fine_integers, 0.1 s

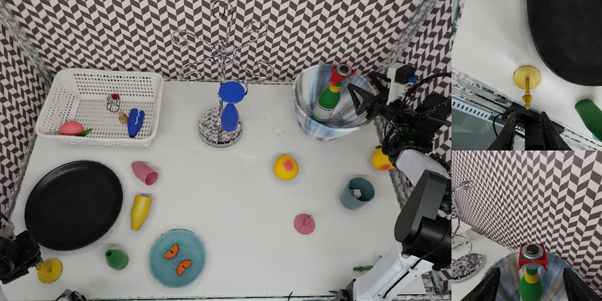R 529 -381 253, 86 51 1, 51 -86 1, 75. L 112 419 96, -2 -3 -100, 61 -79 1, 31. Camera -12 4 851, 49 -4 -87, -2 -100 3
52860,-38116,25290,-19077,-5379,-19291,7516,11208,41949,9610,29545,10092,-442,3149

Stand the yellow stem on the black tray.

52906,-38175,25679,-19056,-5416,-19439,7592,11860,42612,7893,29713,10146,72,3200
